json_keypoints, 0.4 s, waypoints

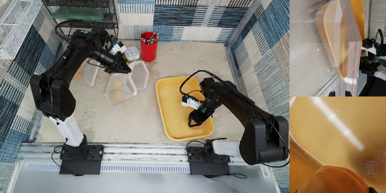R 147 -239 77, -24 24 -94, 63 -70 -34, 65. L 329 92 235, -9 -78 -62, -11 -61 78, 8. Camera -108 20 832, 46 -1 -89, 1 -100 2
{"right": {"points": [175.7, -267.4, 190.0, 120.5, -209.0, 91.3, 174.2, -268.1, 62.7]}, "left": {"points": [340.4, 185.1, 309.4, 327.6, 83.1, 246.0, 330.7, 100.3, 223.9]}}

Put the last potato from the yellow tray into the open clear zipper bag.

{"right": {"points": [203.5, -251.1, 273.5, 167.5, -166.9, 186.2, 193.7, -232.7, 148.7]}, "left": {"points": [341.4, 184.8, 310.3, 328.3, 85.5, 243.5, 330.6, 97.8, 227.8]}}
